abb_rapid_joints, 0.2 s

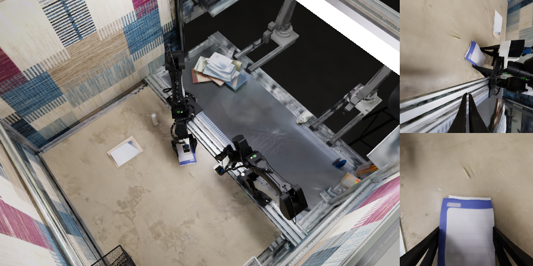R joints 55 73 17 5 -5 -7, 149 -63 15, 28 57 -77, 89 -45 0, 86. L joints -95 38 19 -29 -29 -96, 60 84 96, 40 -64 -66, 4 -71 71, 4. Camera 485 467 1491, -28 -35 -89, -77 63 0
T_ROB_R: MoveAbsJ [54.9,72.8,17.3,4.9,-4.7,-6.6], vmax, fine, tool0;
T_ROB_R: g_MoveTo 85.8;
T_ROB_L: MoveAbsJ [-95.3,37.9,19.4,-28.8,-28.8,-96.1], vmax, fine, tool0;
T_ROB_L: g_MoveTo 3.5;

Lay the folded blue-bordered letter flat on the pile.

T_ROB_R: MoveAbsJ [55.1,65.8,21.4,-5.5,-4.5,-6.3], vmax, fine, tool0;
T_ROB_R: g_MoveTo 71.1;
